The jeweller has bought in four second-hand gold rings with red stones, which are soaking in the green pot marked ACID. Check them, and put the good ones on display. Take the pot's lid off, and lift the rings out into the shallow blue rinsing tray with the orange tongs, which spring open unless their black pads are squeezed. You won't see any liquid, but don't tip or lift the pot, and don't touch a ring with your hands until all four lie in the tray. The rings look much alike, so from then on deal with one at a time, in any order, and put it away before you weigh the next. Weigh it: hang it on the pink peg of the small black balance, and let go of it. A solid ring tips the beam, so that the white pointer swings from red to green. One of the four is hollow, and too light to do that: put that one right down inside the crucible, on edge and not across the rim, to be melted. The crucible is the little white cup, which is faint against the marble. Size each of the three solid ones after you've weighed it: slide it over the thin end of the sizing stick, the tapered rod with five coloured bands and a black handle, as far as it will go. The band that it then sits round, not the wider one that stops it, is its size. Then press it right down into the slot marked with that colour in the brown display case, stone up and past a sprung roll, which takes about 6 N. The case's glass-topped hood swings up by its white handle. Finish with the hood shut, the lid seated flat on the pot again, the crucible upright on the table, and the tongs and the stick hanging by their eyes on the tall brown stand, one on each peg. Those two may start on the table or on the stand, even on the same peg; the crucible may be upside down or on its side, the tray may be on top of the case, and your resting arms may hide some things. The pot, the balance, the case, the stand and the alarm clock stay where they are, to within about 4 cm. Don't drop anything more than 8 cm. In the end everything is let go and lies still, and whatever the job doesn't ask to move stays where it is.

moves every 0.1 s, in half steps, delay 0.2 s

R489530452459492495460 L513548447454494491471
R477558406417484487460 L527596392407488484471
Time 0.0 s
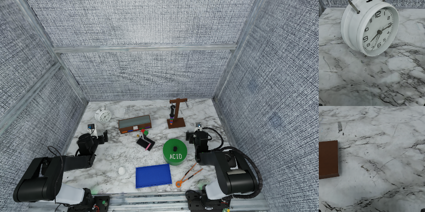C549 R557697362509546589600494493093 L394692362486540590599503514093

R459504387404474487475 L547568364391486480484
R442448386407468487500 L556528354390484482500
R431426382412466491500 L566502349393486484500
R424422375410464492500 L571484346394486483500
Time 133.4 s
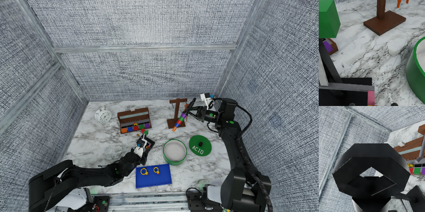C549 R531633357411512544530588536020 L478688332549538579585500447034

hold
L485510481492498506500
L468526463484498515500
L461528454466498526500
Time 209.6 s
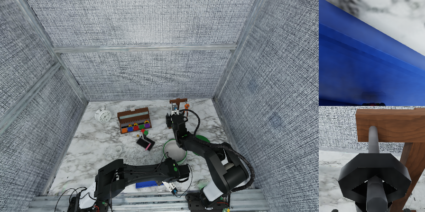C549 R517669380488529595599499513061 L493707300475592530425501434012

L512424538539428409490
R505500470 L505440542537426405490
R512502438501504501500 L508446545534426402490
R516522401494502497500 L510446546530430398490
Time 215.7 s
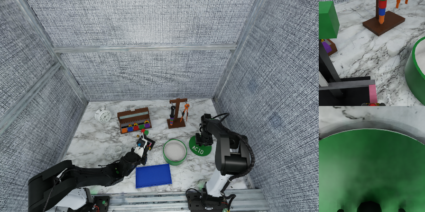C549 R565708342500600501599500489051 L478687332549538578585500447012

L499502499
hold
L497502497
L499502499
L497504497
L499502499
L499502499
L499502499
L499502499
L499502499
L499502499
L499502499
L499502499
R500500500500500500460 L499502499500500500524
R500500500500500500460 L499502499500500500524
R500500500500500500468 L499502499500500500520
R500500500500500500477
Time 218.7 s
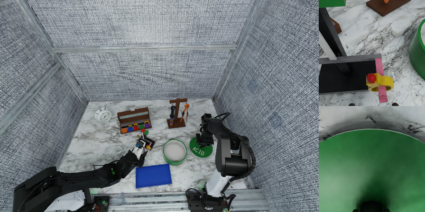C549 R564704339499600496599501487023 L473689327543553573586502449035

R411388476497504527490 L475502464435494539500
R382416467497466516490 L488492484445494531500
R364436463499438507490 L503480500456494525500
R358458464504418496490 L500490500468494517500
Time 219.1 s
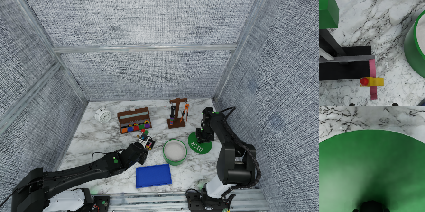C549 R556688339491600499598509481023 L475683326534573560587501450035

R362468468508412491490 L491502492478496512500
R381476479516418488490 L482518484482498511500
R396482490519426488490 L482516487486498509500
R425500503518448492490 L490510493490498505500
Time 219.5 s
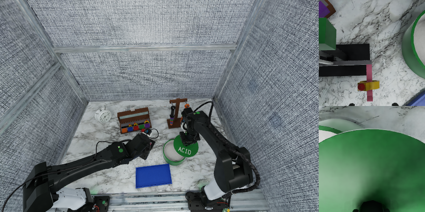C549 R532683332493600496597508522023 L477679328528581552588501452035

R444512514520464496490 L493508496492498503500
R471532514511482499490 L496504499493498502500
R492548506503490497490
R497538503500494497490 L503496500
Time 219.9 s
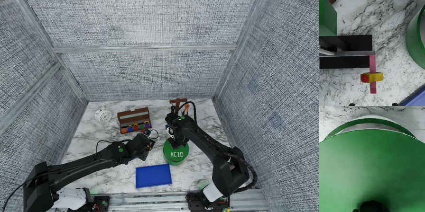C549 R520684329497600500588502548023 L476681327525584548588501452035

R495522509
R491510513
R492508512
R493508507
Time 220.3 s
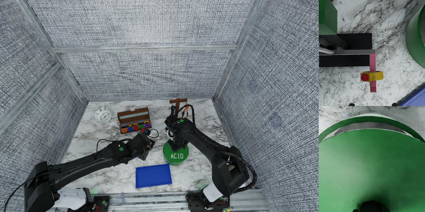C549 R520688328498600500587501548023 L476681326525585547588500453035

R493510507
R495508506
R496506504
R497502503
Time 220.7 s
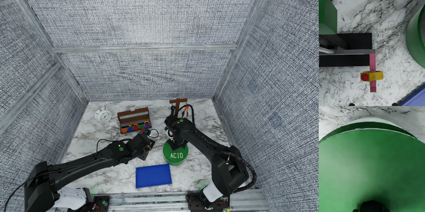C549 R520689329498600501587501550023 L475681326525585547588500453035

hold
hold
hold
hold
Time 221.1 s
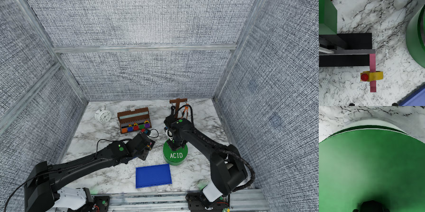C549 R520689329499600501586501551023 L476681326525585547588500453035

R499504499496500499490 L516508515495504482500
R498512496491500498490 L533516529490506464500
R499516499491500498490 L525526536488504468500
R496512502 L511540526492502482500
R496508504 L509544511494504495500
R496506504 L504544504
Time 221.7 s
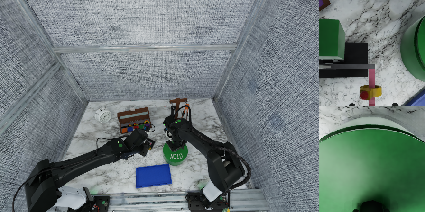C549 R520692329501600497586501551023 L478682331534583544588488454035

R497510503 L500532503
R500512497499500499490 L497524500
R503512494 L497514500
R503510494 L496512499
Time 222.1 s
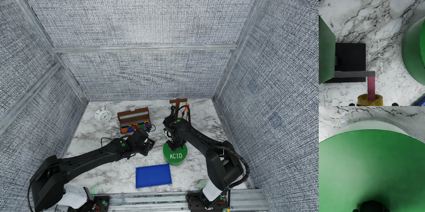C549 R519693329500600498586501551023 L479687332535584542588486454035

R501510493 L494514497
R501510493 L493514496
R501510493 L494512497
R501510493 L496506499
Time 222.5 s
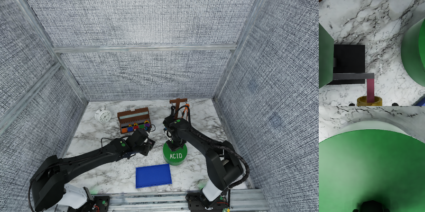C549 R519693329500600498586501551023 L479687333536583542588485454035

R501510493
R503510494
R503510494
R504508493
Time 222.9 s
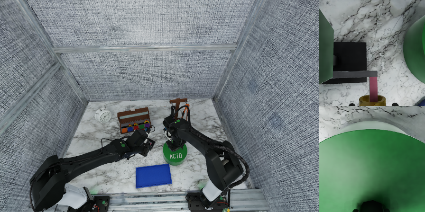C549 R519693330501600498586500551023 L478688332536583542587486453035

R504508493
R504508493496502499527 L500500500499500501465
R504508493496502499527 L500498500499500501465
R504506496497502500523 L500500500499500501485
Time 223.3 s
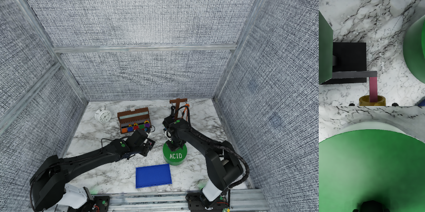C549 R519694329501600498586500551025 L478689332536583542587486453025

R498502496 L500498500499500501489
R497502495 L500498500499500501489
R497502495 L500498500499500501489
R497502495
R497502495
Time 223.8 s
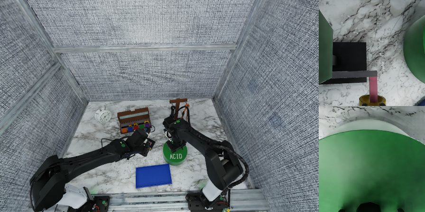C549 R520694329502600498586499551048 L478689332536584541587486453012

R505470483492502500500
R514438470486500495500
R508406483493500499500 L491494498510496519490
R496380504503500505500 L481486494520492537490
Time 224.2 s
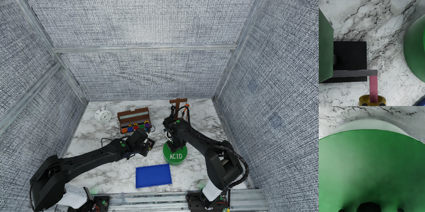C549 R520694329503600496586499551048 L478688332536584541587486453012

R512384522522512517500 L481484480519494530490
R535392526537522528500 L481488464509496516490
R588400522555538531500 L462496458502490507490
R623404527570552530500 L449492452500486503490
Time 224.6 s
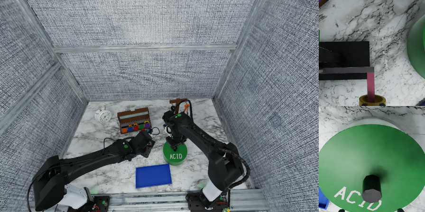C549 R520681330500600499587501550049 L479687330527585546588498452012

R637414524576558523500 L417498460497470503490
R636420525579558517500 L394502474494456500490
R614438517566550508500 L357510498496438502490
R598448508554544503500 L328512515499424504490
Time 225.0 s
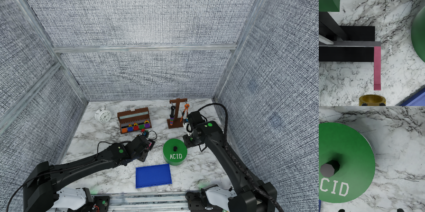C549 R540671329491596528597502525049 L472685325524585546590498457012

R557456514540526501500 L317512524503416505490
R531462520527514500500 L320512527506416505490
R514464523523506499500 L347514518507430507490
R510468522520504499500 L369516511506446508490
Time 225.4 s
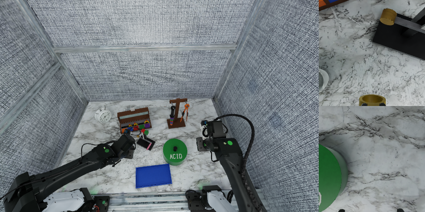C549 R554667327497588547600501505049 L449685329507586551600497491012

R510468519518506500500 L419514500503468508490
R508468518517506499500 L453510495502482507490
R508470515516504501500 L477508490503490505490
R505474512511502499500 L482508490503492505490
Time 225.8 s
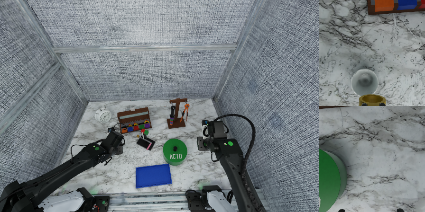C549 R554667328497587549600501504049 L431686332492585552599499517012

R503480508508502500500 L482508490503492505490
R500486506 L484508491502494504490
R499490504 L485506492502494504490
R499492501 L493502496
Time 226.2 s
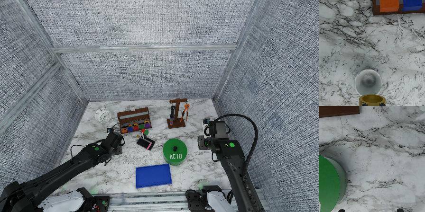C549 R555665329498585553600501503049 L430687332490585552598500519012

R499496501 L497500497
hold
hold
L500502497
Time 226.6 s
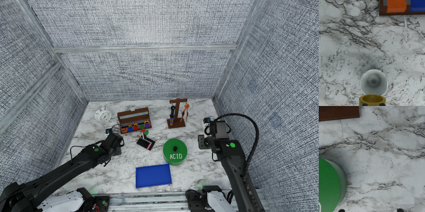C549 R555663330498584555600501503049 L428687331488584553598501522012

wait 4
L500506503
L502510507
L500512508
L504514514
L507516517500504497490
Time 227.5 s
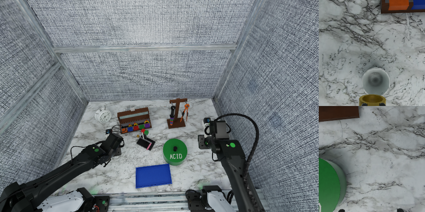C549 R555663330498584555600501502049 L428688331487584552598502522012

L505516518
L504516520
L507518519
L508518518
